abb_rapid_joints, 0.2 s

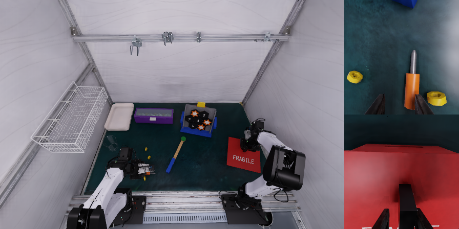R joints -19 90 55 -41 1 -7, 292 -413 61, 22 -10 -97, -26 -96 4, 31. L joints -3 53 22 -42 24 85, 168 227 46, 26 -42 -87, -96 -3 -27, 33. Camera -133 64 887, 66 -1 -75, -2 -100 0
T_ROB_R: MoveAbsJ [-19.4,89.6,54.6,-41.2,1.2,-7.2], vmax, fine, tool0;
T_ROB_R: g_MoveTo 31.2;
T_ROB_L: MoveAbsJ [-3.5,53.0,22.4,-41.7,23.8,84.6], vmax, fine, tool0;
T_ROB_L: g_MoveTo 33.0;

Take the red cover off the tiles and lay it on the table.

T_ROB_R: MoveAbsJ [-19.2,90.2,54.5,-43.0,-0.4,-7.2], vmax, fine, tool0;
T_ROB_R: g_MoveTo 32.0;
T_ROB_L: MoveAbsJ [-3.6,53.3,22.4,-42.7,24.8,84.1], vmax, fine, tool0;
T_ROB_L: g_MoveTo 32.7;
